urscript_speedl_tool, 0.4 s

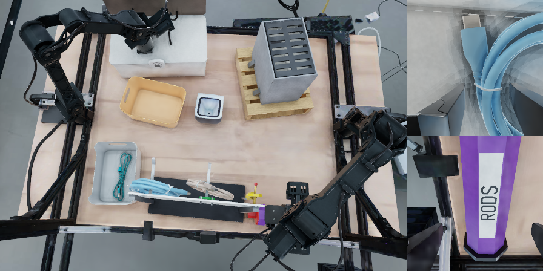R 262 844 -8, 22 97 -3, 8 1 100, 77. L -195 918 549, -3 98 21, 99 0 11, 39. Camera 942, 0 96 27, 100 0 0

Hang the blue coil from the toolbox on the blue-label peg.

speedl(in_tool([0.000, 0.000, 0.000, 0.00, 0.00, 0.00]), a=5) # right
rq_move(6) # right
speedl(in_tool([-0.001, 0.000, 0.003, 0.00, 0.00, 0.00]), a=5) # left
rq_move(255) # left
